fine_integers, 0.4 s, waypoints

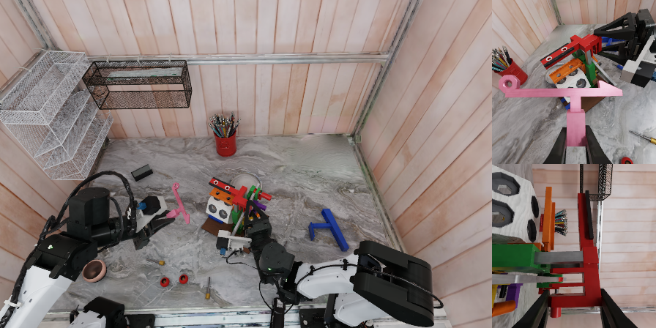R 256 -72 197, 97 26 2, -2 -1 100, 47. L 212 141 249, 47 -75 -47, -88 -41 -22, 17. Camera -115 -55 858, 63 -1 -77, -3 -100 -1
25575,-7246,19739,10641,13759,14124,4689,21166,14060,24887,19399,-14269,13433,1654

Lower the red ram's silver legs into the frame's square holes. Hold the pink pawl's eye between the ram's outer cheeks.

25578,-7251,18318,10652,13772,14127,3320,21180,14046,24874,19418,-14267,13405,196
